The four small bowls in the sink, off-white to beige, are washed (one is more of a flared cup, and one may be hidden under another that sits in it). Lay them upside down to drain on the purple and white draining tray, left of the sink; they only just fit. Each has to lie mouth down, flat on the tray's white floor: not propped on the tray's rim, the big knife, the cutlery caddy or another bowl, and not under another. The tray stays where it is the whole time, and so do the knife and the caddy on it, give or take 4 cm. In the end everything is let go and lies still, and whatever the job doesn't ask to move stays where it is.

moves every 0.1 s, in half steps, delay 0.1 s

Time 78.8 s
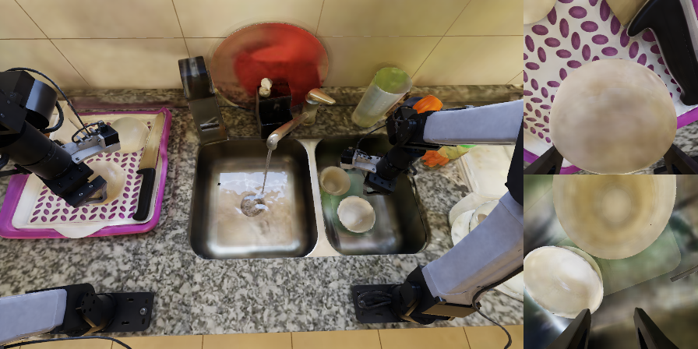C565 R581656312491599491547512588041 L410618297494600499580505440091

R499506474489500498500 L506508479491500497490
R499502477490500499500 L504506485493500497490
R497500481492500498500 L504504488
R497500481493500500500 L503504491
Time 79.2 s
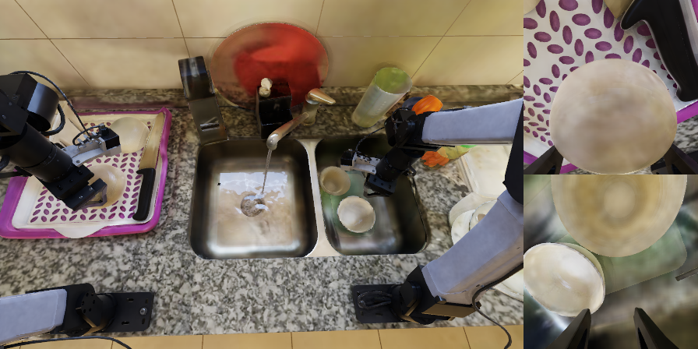C565 R582656311493599489547513587041 L411618295494600496580503440091

R497500481493500500500 L503504491
R497500481493500500500 L503504491
R497500481493500500500 L503504491
R496500483493500500500 L503504491
R496500483493500500500 L503504491
R496500483493500500500 L503504491
R496500483493500500500 L504504492
R496500483493500500500 L504502495
R497500485493500500500
R498500487
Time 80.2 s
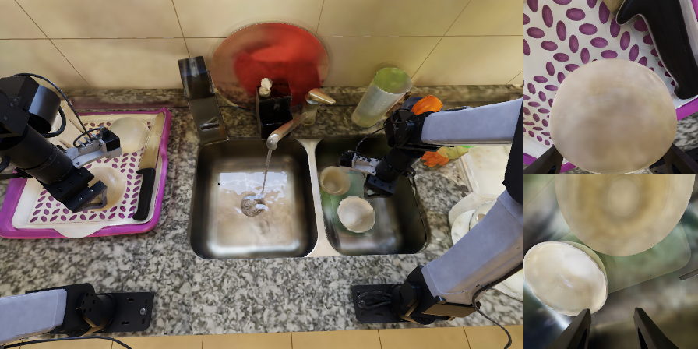C565 R582656310493599488546514587041 L411619294494600495580502440091

R499500491
R498500494
R499500496
hold
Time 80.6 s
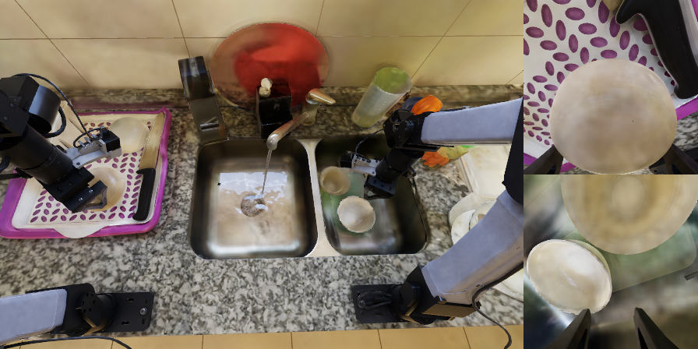C565 R581656309493599486546516587041 L411619294494600495580501440091

hold
R497510495501502502500 L503510501
R496520493503502501500 L503518501501500497490
R493534493506502501500 L501530502502500496490
R493540504510502501500 L499534510504500495490
R494538513514502500500 L498532518509500496490
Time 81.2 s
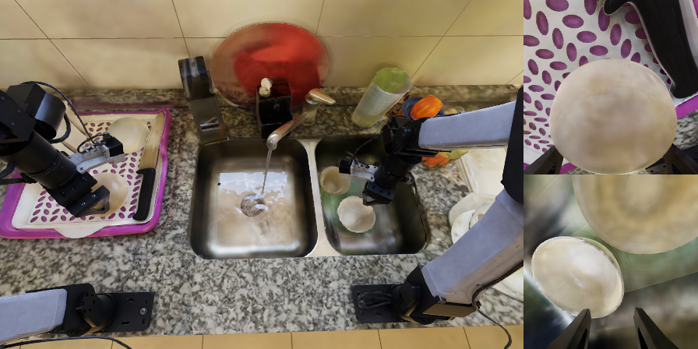C565 R581659305493598483546518587041 L412622291496600491580498440091

R496532522514502500500 L497528524511500498490
R498524526514502500500 L495522525512500499490
R498522526513504501500 L493520526510500501490
R497520521511504502500 L494520523510500501490
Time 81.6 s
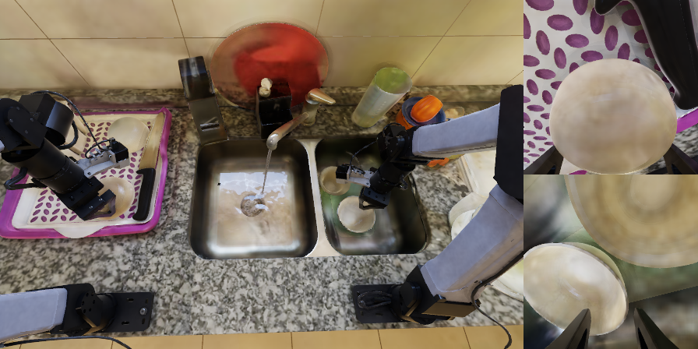C565 R580664304493599485545517588041 L412626291498600491580496440091

R496516519510504501500 L493514522510500501490
R496516519510504501500 L494514521510500501490
R496516519508504502500 L494516521510500501490
R497514517508504502500 L493514519508500502490
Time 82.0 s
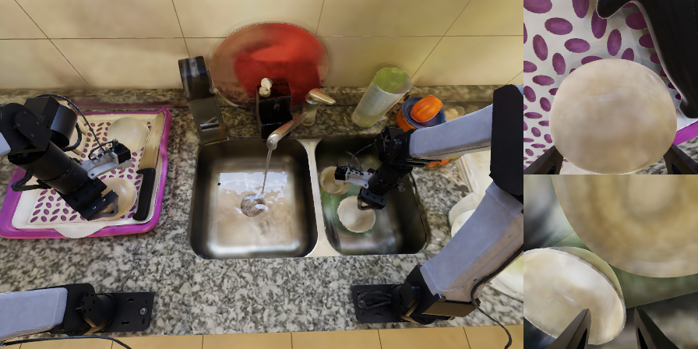C565 R580666304493599486545516588041 L412628292498600491580497440091

R498510516508504502500 L493510519508500502490
R498504518508504502500 L494504521510500501490
R498502518508504502460 L493502519510500501490
R498502518508504502460 L494502516507500500490
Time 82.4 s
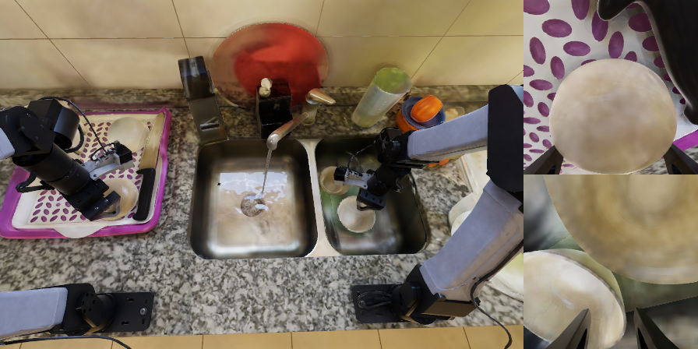C565 R580667304493599486545516588030 L412630292498600492580497440091

R498502518508504502483 L494500516507500500490
R499502517508504502500 L494500516507500500490
R498502516508504502500 L494500516508500502490
R498504516508504502500 L494500516508500502490
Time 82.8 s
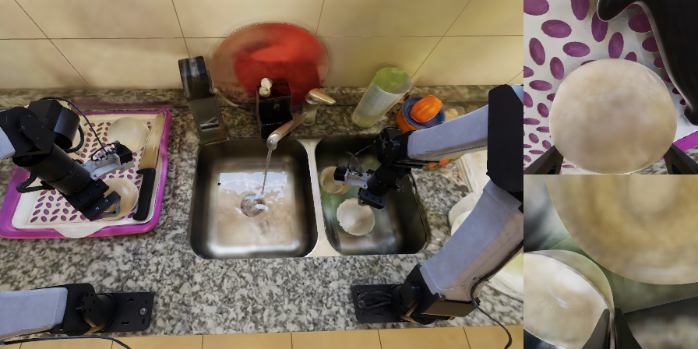C565 R580667304493599486545516588005 L412630292498600492580497440090

R498504516508504502497 L494500516508500502490
R498502516508504502497 L494500516507500500490
R498502516508504502497 L494500516508500502490
R498504516508504502497 L494500513506500501490
R498504516508504502497 L493500512
R498502516508504502497 L495500511
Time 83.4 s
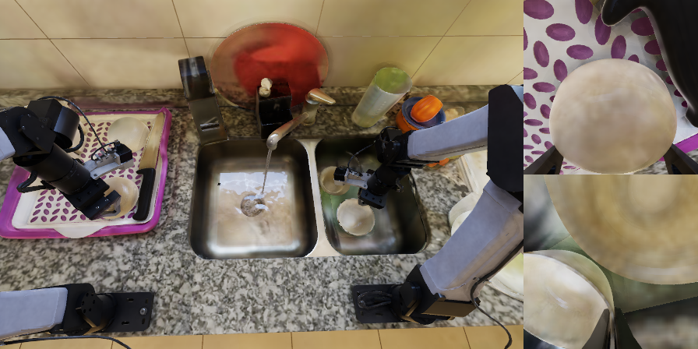C565 R580667304493599486545516588005 L412630293498600493580497440090

R498502516508504502497 L495500511
R499504517508504502497 L495500511
R498504516508504502497 L495500511
R499502517508504502497 L495500511
R498502516508504502497 L495500511
R499502517508504502497 L496498508
R499504517508504502497 L496498505
R498504516508504502497 L496498505
